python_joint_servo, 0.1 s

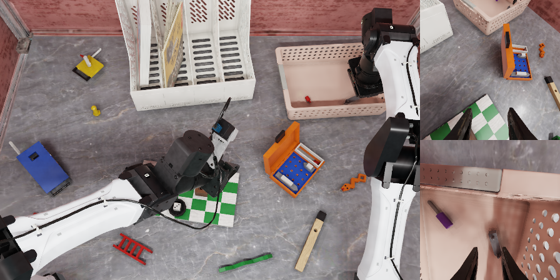R joints -7 149 143 -75 9 73, 528 -389 56, 14 -19 -97, -98 -19 -11, 29. L joints -47 93 56 -4 3 -12, 290 -33 124, 46 -59 -67, -66 -73 19, 43. Camera 12 -6 847, 42 1 -91, 2 -100 -1
right.servo_j([-0.113, 2.596, 2.495, -1.302, 0.158, 1.273])
right.gripper.move(0.029)
left.servo_j([-0.813, 1.622, 0.974, -0.074, 0.047, -0.210])
left.gripper.move(0.043)

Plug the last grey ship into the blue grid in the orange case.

right.servo_j([-0.117, 2.651, 2.485, -1.279, 0.153, 1.270])
left.gripper.move(0.045)
